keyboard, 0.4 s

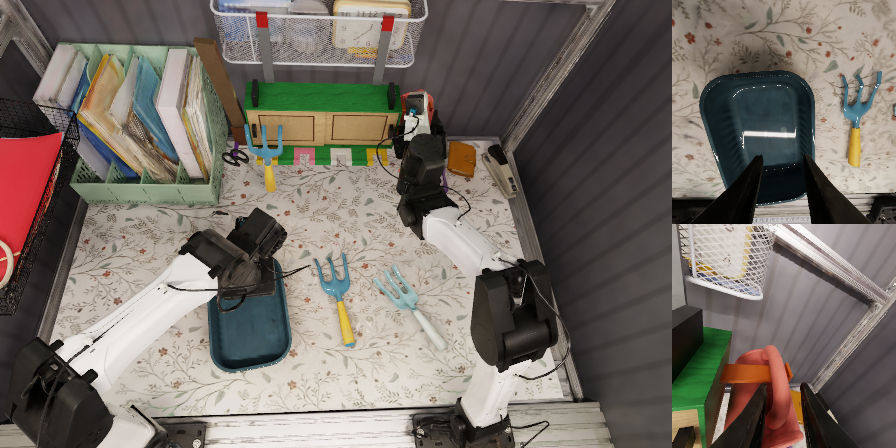R 222 622 583, 25 3 97, 91 -34 -23, 32. L -123 772 262, 4 98 19, 99 -6 11, 44. Camera 908, 5 89 46, 100 -5 0

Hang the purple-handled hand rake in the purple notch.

R> a2 r2 s4 L> a54 r6 w15 i8 e2 j1
